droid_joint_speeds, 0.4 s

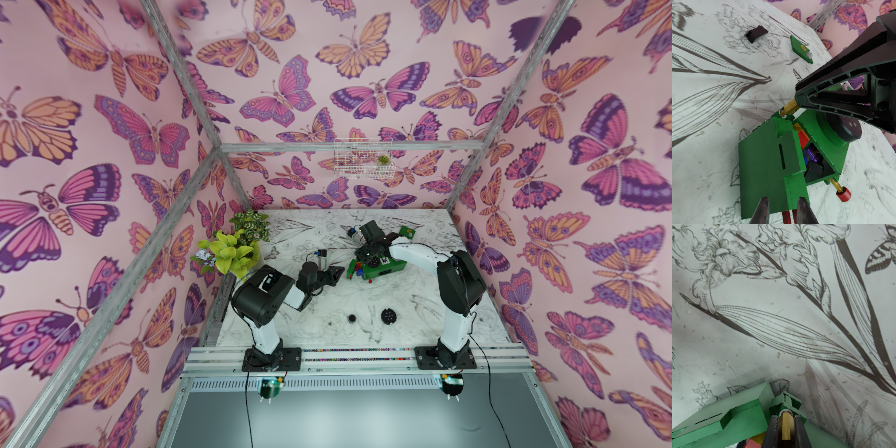R joints 34 110 79 -30 -5 -9, 381 -22 95, 36 35 -86, 71 -71 1, 10. L joints -29 102 23 59 23 -34, 316 56 83, 57 -76 -31, -47 -61 64, 17. Camera -114 77 889, 65 0 -76, -1 -100 0

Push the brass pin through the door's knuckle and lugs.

[-0.01, 0.01, -0.02, 0.02, 0.00, -0.01, 0.93, 0.00, 0.00, 0.00, 0.00, 0.00, 0.00, 0.81]
